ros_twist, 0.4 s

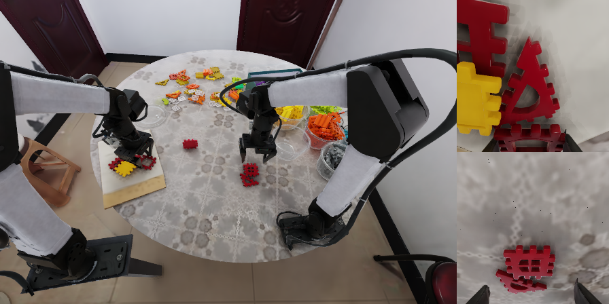R 236 -178 50, -18 3 -98, -13 -99 -1, 70. L 292 195 24, -5 -9 -99, 89 -45 -1, 50. Camera -79 -1 563, 56 -15 -81, -15 -99 8

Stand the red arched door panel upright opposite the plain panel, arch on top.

right_twist: {linear: {x: 0.000, y: 0.000, z: 0.000}, angular: {x: 0.00, y: 0.00, z: 0.00}}
right_gripper: {position: 0.070}
left_twist: {linear: {x: 0.008, y: -0.003, z: 0.033}, angular: {x: -0.03, y: -0.10, z: 0.00}}
left_gripper: {position: 0.046}
